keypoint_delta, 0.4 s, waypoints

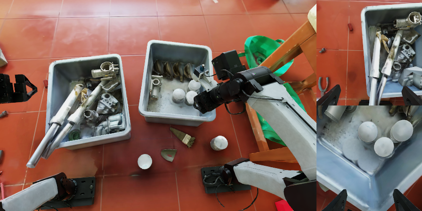R 199 550 246, -19 96 19, 85 6 53, 73. L -375 409 203, -3 90 43, 99 -2 11, 95. Camera 719, 4 92 38, 100 -5 0

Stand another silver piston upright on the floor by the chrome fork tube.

R442543585524509458463490530 L500500500
